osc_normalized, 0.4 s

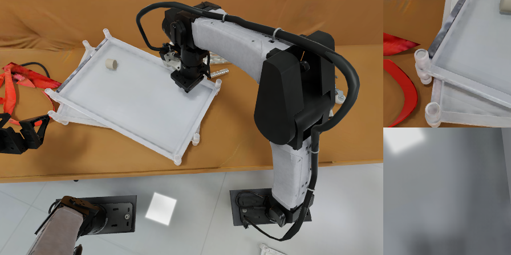R 376 -20 64, 4 5 -100, 71 -71 -1, 13. L 238 381 159, 82 -10 -56, -11 -99 2, 91. Camera 43 3 567, 36 -5 -93, -5 -100 4

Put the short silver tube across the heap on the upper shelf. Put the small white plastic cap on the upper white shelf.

[-0.001, 0.003, 0.000, 0.000, 0.000, 0.000, 1.00, 0.001, -0.002, -0.002, 0.002, -0.002, 0.002, -1.00]
